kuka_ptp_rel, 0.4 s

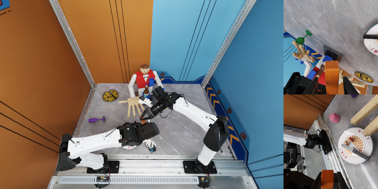R joints 40 101 92 -53 -51 7, 227 57 239, -27 78 -57, 59 -33 -73, 23. L joints -74 74 69 -54 -31 91, 172 31 223, 61 -27 -75, -23 84 -49, 40. Camera -123 55 885, 64 1 -77, 0 -100 -1

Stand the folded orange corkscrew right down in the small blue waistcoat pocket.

R: PTP_REL {A1 -0.11, A2 -0.30, A3 -0.78, A4 0.83, A5 -0.36, A6 0.68}
R: GRIP(0.0)
L: PTP_REL {A1 -1.24, A2 -0.54, A3 1.55, A4 -2.86, A5 -0.66, A6 -1.35}
L: GRIP(41.0)
